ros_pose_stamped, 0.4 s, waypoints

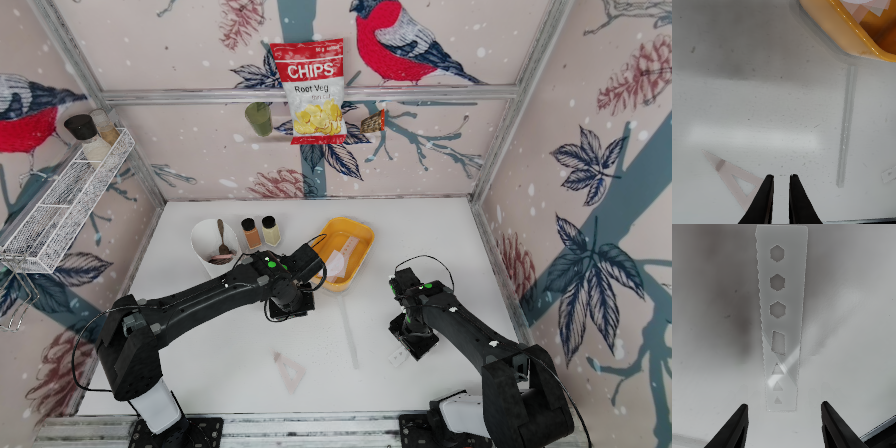R 181 -246 48, -1 0 -100, -81 -59 1, 52. L 246 29 119, 16 -13 -98, 14 -98 16, 11. Camera -130 -65 892, 65 0 -76, -1 -100 -1
right_pose: {position: {x: 0.1807, y: -0.2459, z: 0.0481}, orientation: {x: 0.892, y: -0.453, z: -0.003, w: 0.003}}
right_gripper: {position: 0.0516}
left_pose: {position: {x: 0.2460, y: 0.0292, z: 0.1187}, orientation: {x: 0.991, y: 0.075, z: 0.078, w: 0.074}}
left_gripper: {position: 0.0108}

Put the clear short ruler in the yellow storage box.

right_pose: {position: {x: 0.1820, y: -0.2475, z: 0.0059}, orientation: {x: 0.892, y: -0.453, z: 0.002, w: -0.003}}
right_gripper: {position: 0.0512}
left_pose: {position: {x: 0.1228, y: 0.0723, z: 0.0595}, orientation: {x: 0.967, y: 0.254, z: -0.001, w: 0.001}}
left_gripper: {position: 0.0358}
